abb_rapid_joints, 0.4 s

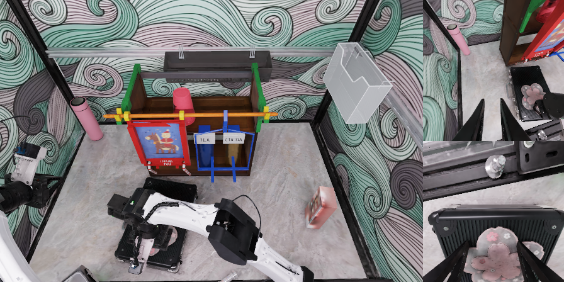R joints 71 135 120 -75 -8 -99, 133 138 79, -11 5 -99, 20 98 3, 79. L joints 44 59 76 -75 41 47, 221 367 324, 75 -19 -64, -25 -97 -1, 26. Camera -127 -54 880, 65 0 -76, -1 -100 -1
T_ROB_R: MoveAbsJ [71.3,135.2,119.9,-74.6,-8.0,-98.8], vmax, fine, tool0;
T_ROB_R: g_MoveTo 79.0;
T_ROB_L: MoveAbsJ [43.7,58.6,75.9,-74.9,40.8,46.6], vmax, fine, tool0;
T_ROB_L: g_MoveTo 26.4;

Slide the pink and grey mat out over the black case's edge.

T_ROB_R: MoveAbsJ [70.0,134.8,119.2,-74.4,-7.8,-99.8], vmax, fine, tool0;
T_ROB_R: g_MoveTo 79.6;
T_ROB_L: g_MoveTo 26.2;
